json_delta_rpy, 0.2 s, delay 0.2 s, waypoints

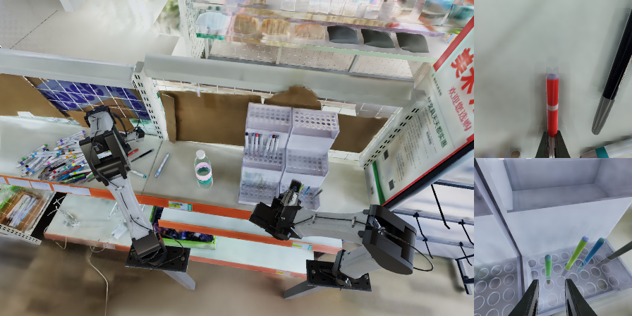R 232 -131 105, 86 -27 -43, -29 -96 2, 27. L 386 556 13, -2 0 -100, -68 -73 2, 7. Camera -157 44 926, 54 3 -84, 9 -100 2

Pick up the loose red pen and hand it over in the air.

{"right": {"position": {"x": -0.2, "y": 7.3, "z": 12.3}, "rotation": {"roll": 2.7, "pitch": -1.2, "yaw": 0.5}}, "left": {"position": {"x": 1.0, "y": 0.1, "z": 1.0}, "rotation": {"roll": -0.4, "pitch": 0.6, "yaw": -0.4}, "grip": 0.00}}
